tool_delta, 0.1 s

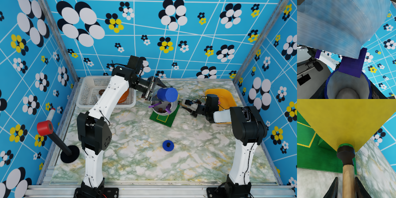R 243 835 619, -71 41 57, 36 -48 80, 28. L 82 578 491, 91 40 -11, 33 -52 79, 62. Camera 876, 2 78 62, 100 -2 0

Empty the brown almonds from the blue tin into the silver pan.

R500500500500500500499 L496500498499499501490
